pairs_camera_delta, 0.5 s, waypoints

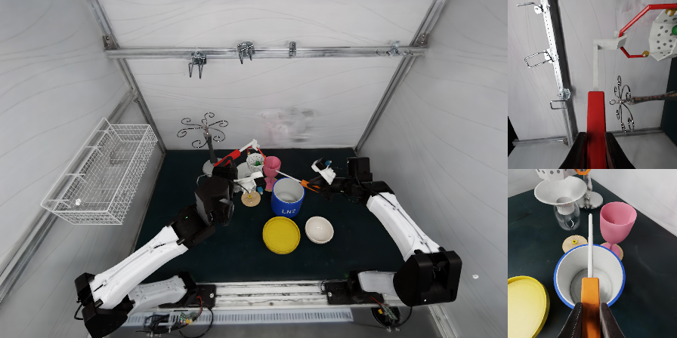R 225 59 804, -71 0 70, 55 -63 55, 18. L -76 -20 640, 8 -73 68, -7 67 73, 18. Camera 888, 0 -64 -77

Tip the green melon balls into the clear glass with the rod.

R: position x=-44 y=-19 z=-13 rotation rx=+4.1 ry=-2.9 rz=+3.3 grip=-18 | L: position x=-15 y=+12 z=+10 rotation rx=+0.4 ry=-2.7 rz=-5.7 grip=-18
